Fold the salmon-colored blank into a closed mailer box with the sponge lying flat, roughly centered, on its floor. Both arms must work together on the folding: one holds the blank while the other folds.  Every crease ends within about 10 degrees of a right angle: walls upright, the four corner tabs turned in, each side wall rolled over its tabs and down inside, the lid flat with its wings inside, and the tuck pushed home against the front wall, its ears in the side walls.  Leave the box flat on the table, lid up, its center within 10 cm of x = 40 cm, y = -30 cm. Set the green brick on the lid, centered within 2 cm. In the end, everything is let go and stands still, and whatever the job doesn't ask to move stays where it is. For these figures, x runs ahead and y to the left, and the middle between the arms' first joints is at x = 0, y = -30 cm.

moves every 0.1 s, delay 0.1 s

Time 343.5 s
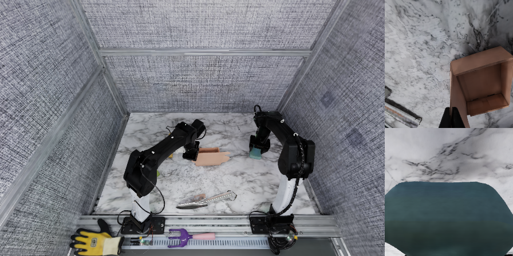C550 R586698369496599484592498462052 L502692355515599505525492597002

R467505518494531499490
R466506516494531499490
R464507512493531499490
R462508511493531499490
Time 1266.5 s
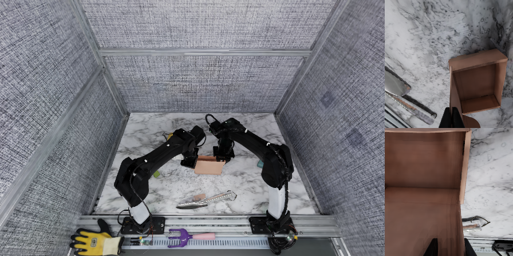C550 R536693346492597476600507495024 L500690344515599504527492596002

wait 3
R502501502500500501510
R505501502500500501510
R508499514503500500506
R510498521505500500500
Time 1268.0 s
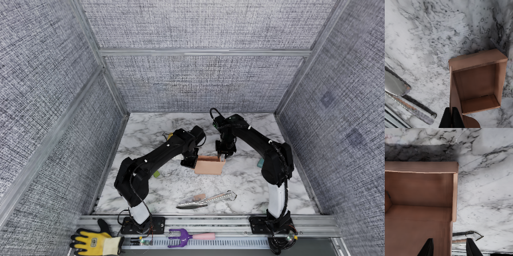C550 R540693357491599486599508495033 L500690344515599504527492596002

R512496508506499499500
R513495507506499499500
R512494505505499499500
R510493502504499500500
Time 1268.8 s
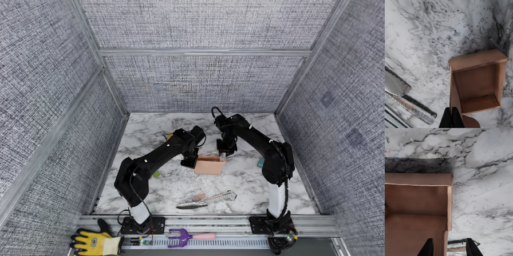C550 R542694360492599490600507495033 L500690344515599504527492596002

R506492499
R504494500
R502498500
hold
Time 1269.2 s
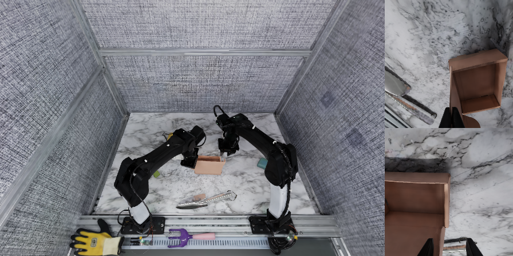C550 R543691360492599493600508496033 L500690344515599504527492596002

R500502499
R500502499
hold
hold
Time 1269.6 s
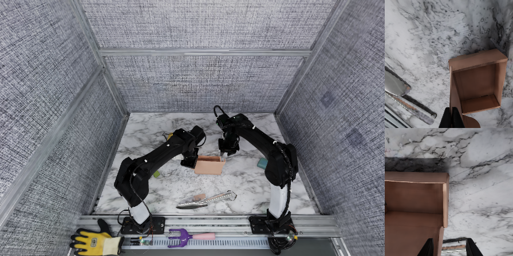C550 R544692359492599492600508496033 L500690344515599504527492596002

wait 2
R514499502500498500500
R529499504500496500500
R540498506501494500500
R544496505502489500509
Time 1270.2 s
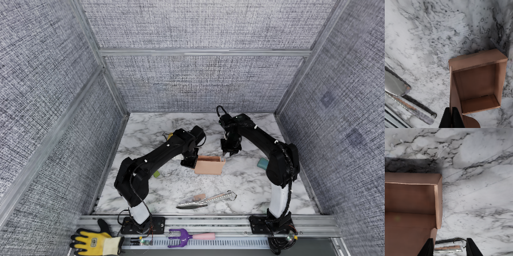C550 R551693360493599491600507497033 L500690344515599504527492596002

R543496504503483500509
R537497502503480500505
R538500500503478499512
R539503499503477499512
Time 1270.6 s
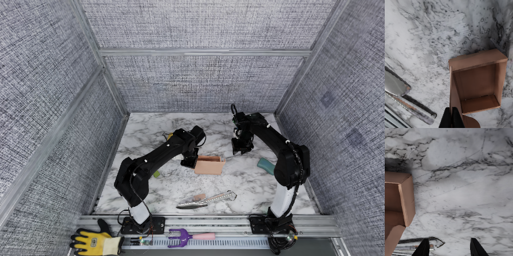C550 R565692361494600492599507510047 L500690344515599504527492596002

R536504498503479499507
R538505497503478499513
R538507496503477499513
R535507496503478499507
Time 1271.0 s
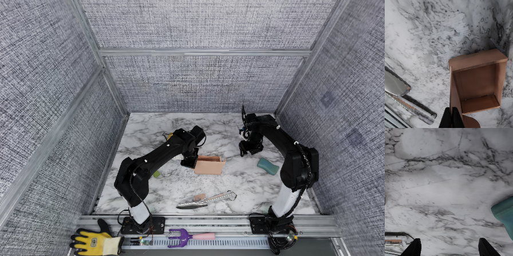C550 R578694360496600493596506528065 L500690344515599504527492596002

R537508496503478499513
R537508496504477499512
R535508496503478500507
R537508496503477499508
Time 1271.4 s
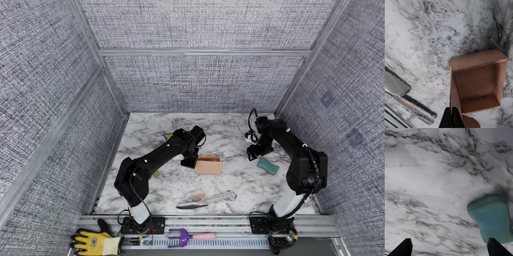C550 R591697357498600494589505545077 L500690344515599504527492596002

R535508497503477499508
R533509496503478499500
R522506498502483500500
R518504499502485500500
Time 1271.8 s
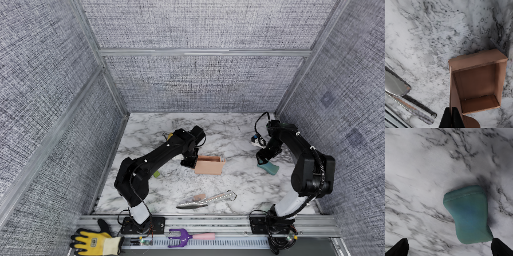C550 R602700355499600496580503559084 L500690344515599504527492596002

R515504500502487500500
R515504498501488500500
R514504497501490500500
R512503498501491500500
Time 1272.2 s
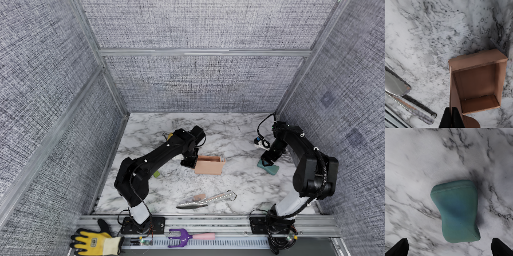C550 R607701355500600498574502568084 L500690344515599504527492596002

R509503498501492500500
R508502498500493500500
R508502498500494500500
R508502497500495500500
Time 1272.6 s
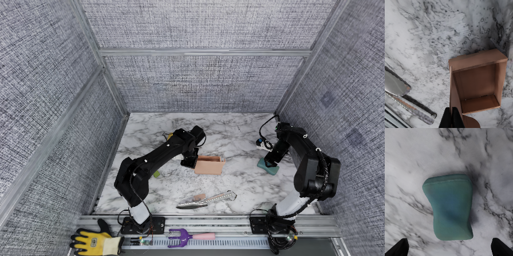C550 R610701355500600499569501572084 L500690344515599504527492596002

R506502497500496500500
R503501497500497501500
hold
hold
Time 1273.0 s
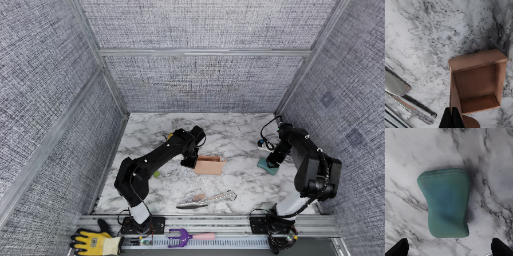C550 R612702355501600500567500574084 L500690344515599504527492596002

hold
R499501498
R499501498
hold
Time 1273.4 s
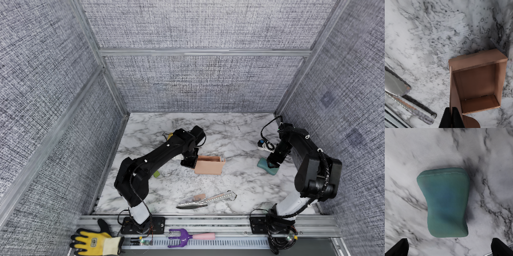C550 R612702354501600500567500575084 L500690344515599504527492596002

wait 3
R495511502501497503500
R493520503503495505500
R493522504504495505500
R495521507505495504500
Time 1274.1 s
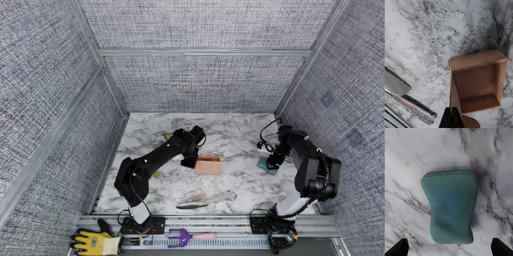C550 R611707353497600499564503577084 L500690344515599504527492596002

R497518511505496503500
R498517510505497503500
R499513508503498502500
R499513506
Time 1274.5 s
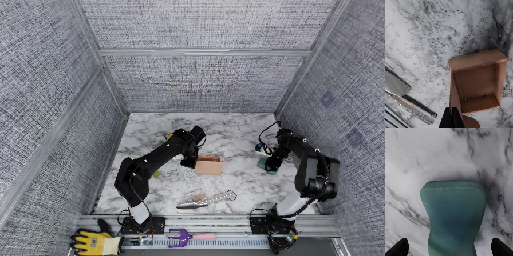C550 R610711354495600503562501579084 L500690344515599504527492596002

R499513506
R499515504
R499517503
R499518502
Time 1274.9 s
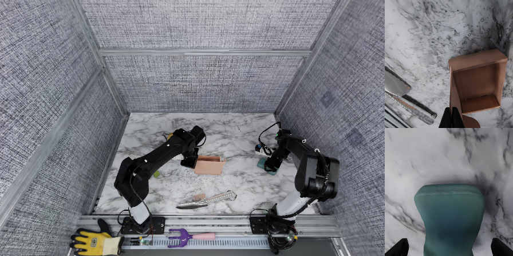C550 R610712355495600505561499579084 L500690344515599504527492596002

R499517502
R499514502
R499511503
R499509502499500501486
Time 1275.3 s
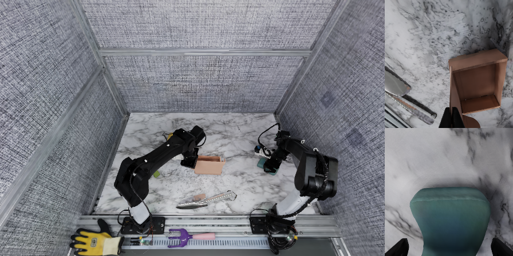C550 R610714355495600505561499579084 L500690344515599504527492596002

R499509502499500501486
R499509501498500501491
R498508501
R499507501
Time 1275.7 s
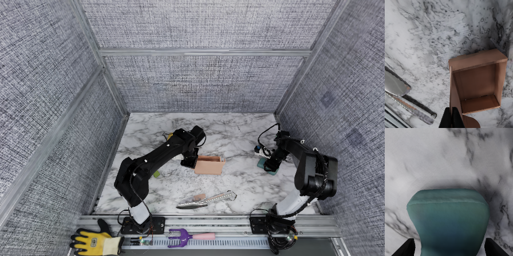C550 R610716355495600504561500579071 L500690344515599504527492596002

R499503501
R500500502501500500485
R499499502501500500485
R500499501501500500492
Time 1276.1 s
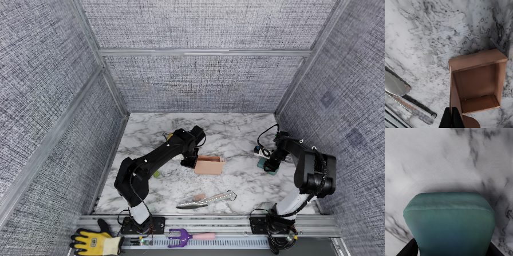C550 R610717355494600504561501579057 L500690344515599504527492596002

hold
hold
hold
R500499500500500500485
R500499500500500500485
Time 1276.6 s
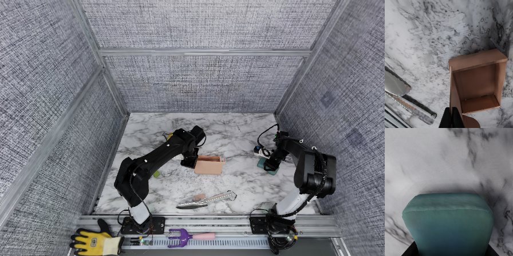C550 R610717355494600504561501579053 L500690344515599504527492596002

R500499500500500500489
R500499500500500500491
R500500500500500500492
R500499500500500500492
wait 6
R499486500
R499471500
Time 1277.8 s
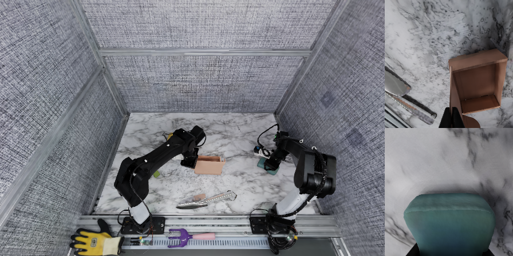C550 R610717355494600504561501579050 L500690344515599504527492596002

R496461502500498500490
R493456504501497500490
R483464502499494501490
R473473501496491501490
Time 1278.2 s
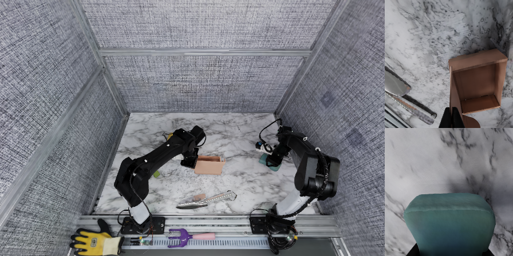C550 R609705358494600505560499580050 L500690344515599504527492596002

R462483502494489502490
R458489505494488502490
R456497506493488502490
R456502506493489502490
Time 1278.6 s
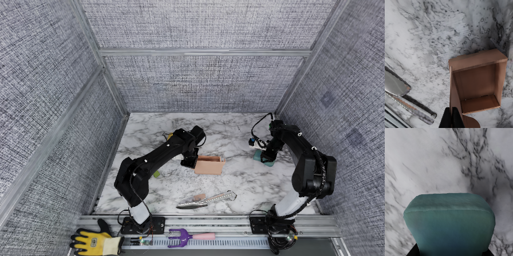C550 R596700360492600501547503588049 L500690344515599504527492596002

R462503505493491502490
R462501506494491502490
R461501508494491501490
R464501507495492501490
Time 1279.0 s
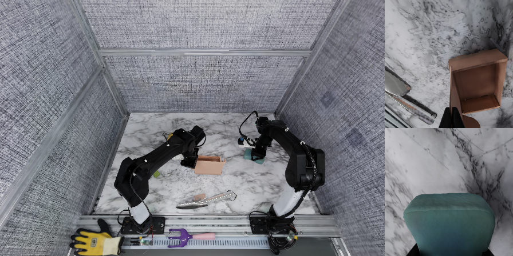C550 R583700363491599495536508593049 L500690344515599504527492596002

R461502505494491501490
R461502503494491501490
R464502503494491501490
R461503501494490501490
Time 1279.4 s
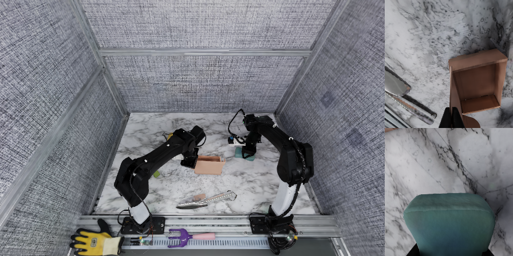C550 R570700366491599491524511597049 L500690344515599504527492596002

R460503500493490501490
R467503499494492501490
R465504497493491501490
R464504495493491501490
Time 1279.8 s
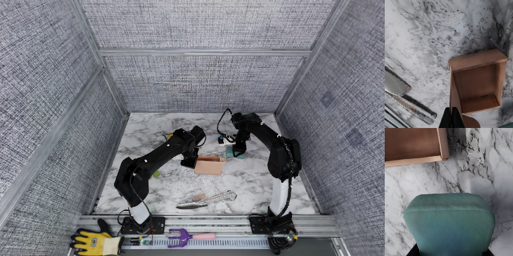C550 R559700368490599487513514598049 L500690344515599504527492596002

R468504496494492500490
R464505495494494500490
R463505494495497500490
R468505496496499500490
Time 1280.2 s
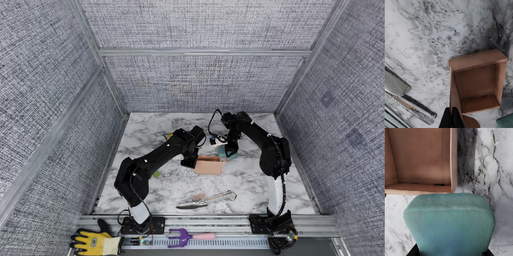C550 R547700368491598484505517599049 L500690344515599504527492596002

R465506495496501499490
R463506495496502499490
R468505497496502499490
R470506493496502499490
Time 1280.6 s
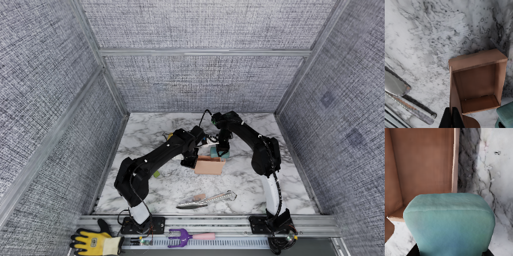C550 R535701369490598484503517599049 L500690344515599504527492596002

R474506492496503498490
R481506493496503498490
R484508488497502498490
R489509484497502498490
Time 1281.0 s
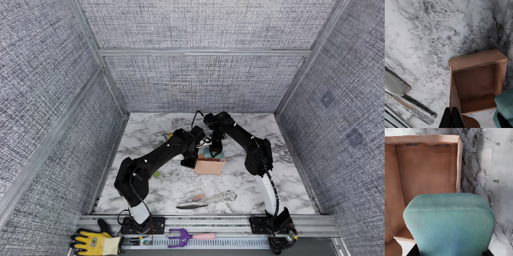C550 R528701367490598483503517598049 L500690344515599504527492596002

R490510483497502498490
R492505488
R492500491
R494498492
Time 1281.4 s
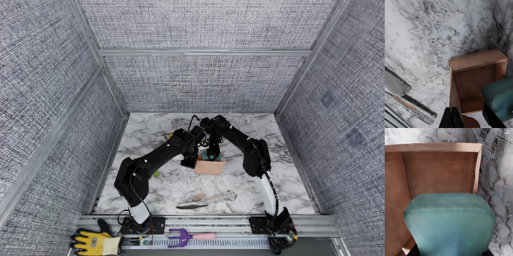C550 R526705363493598479505521598049 L500690344515599504527492596002

R494497490
R493494491502501502490
R493492491502501503490
R493493491502501503490
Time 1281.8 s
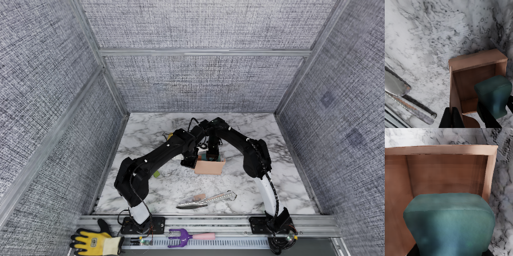C550 R525707360494597479505522597049 L500690344515599504527492596002

R494493493502501502490
R495493496
R495492498
R497492498
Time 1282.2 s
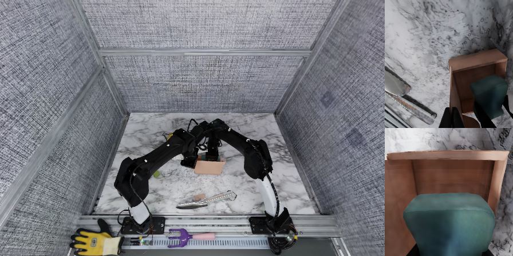C550 R525707359493598479506521598049 L500690344515599504527492596002

R497492498
R497492498
R498493498
R498496498
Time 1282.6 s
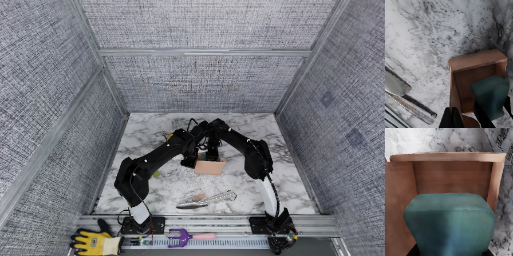C550 R524705359492598480506520598049 L500690344515599504527492596002

hold
hold
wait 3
R499507496499500502490
R497512493498500504490
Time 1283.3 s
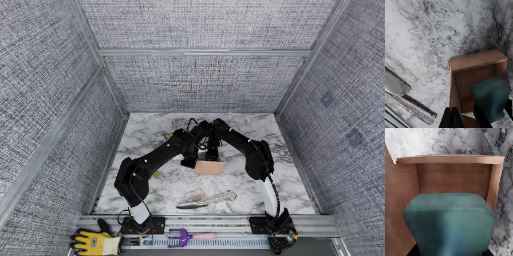C550 R524705358491598480506520598049 L500690344515599504527492596002

R497516493498500504490
R494514498500500505490
R493509502502500505490
R494507503503500504490
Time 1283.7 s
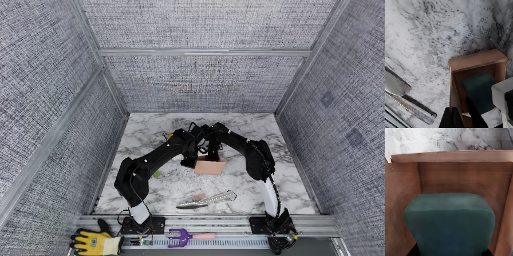C550 R524711355489597477506524597049 L500690344515599504527492596002

R494505503503500503490
R495505503502500502490
R496503502
R497505502
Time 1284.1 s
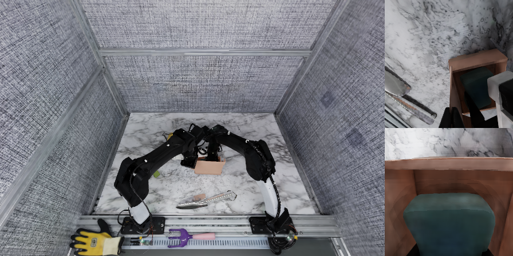C550 R523713356488597479505522597049 L500690344515599504527492596002

R499507501
R499509500
R499507500
R499505501
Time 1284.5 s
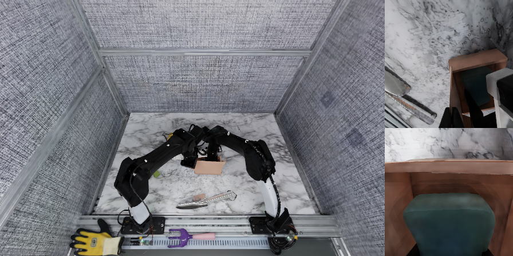C550 R523715356487597479505522597049 L500690344515599504527492596002

R499503501
R499502501
R499502500
R499502500
R499502500
R499502500
R499502500
R500502500
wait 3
R500503500
R499504500
R500504500
R500504500
R500504500500500500514
R500504500
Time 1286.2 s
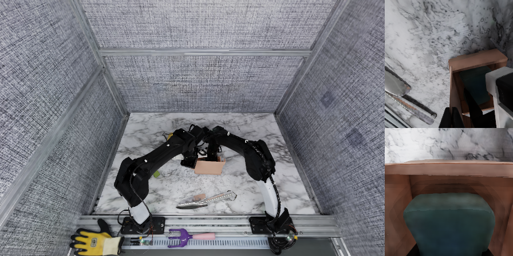C550 R523715356487597479505522597051 L500690344515599504527492596002

R500504500500500500496
R501503499499500499487
R502503499499500499492
R502502499
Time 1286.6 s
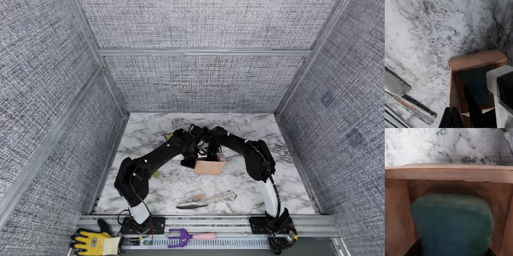C550 R522715356486597480505521598052 L500690344515599504527492596002

R502502499
R501502499
R502502499499500499514
R501501499
hold
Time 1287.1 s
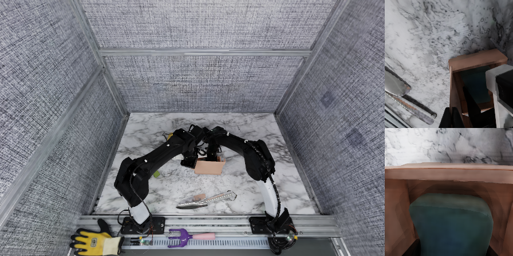C550 R522716356486597479505522597065 L500690344515599504527492596002

R501499500500500500491
R501499500500500500491
R500499500500500500494
hold
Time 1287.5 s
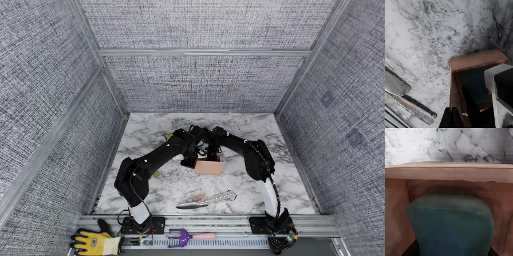C550 R522716356487597479505522597057 L500690344515599504527492596002

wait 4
R501488502
R501477503
R502466505
R503459506
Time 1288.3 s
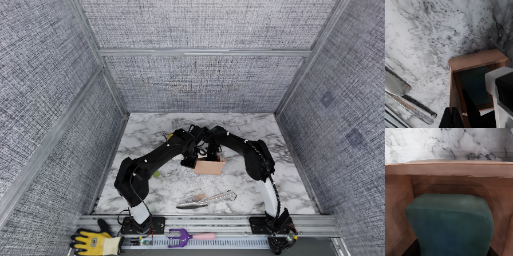C550 R522712356487597478505523597056 L500690344515599504527492596002

R506468506499506500500
R507477506497512500500
R508486506494519500500
R506489506493524500500
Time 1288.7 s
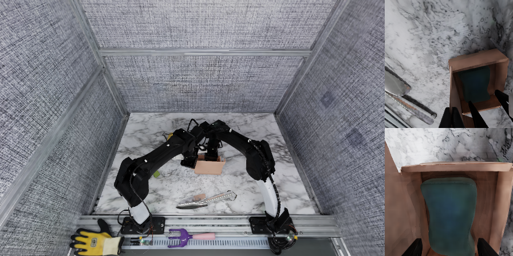C550 R523706357486596477513524596056 L500690344515599504527492596002

R502491506493527501490
R500492505493528501490
R499493505492529501488
R500494506492529502493
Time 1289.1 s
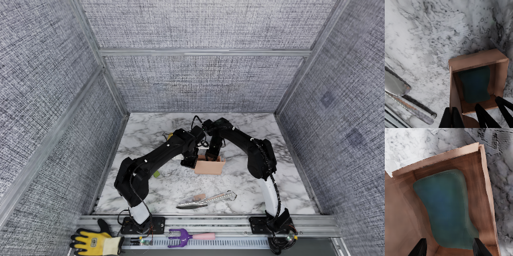C550 R524704358481595475537531588044 L500690344515599504527492596002

R501495506492529502490
R501496505493530502493
R501495505493530502490
R500492506495530503493
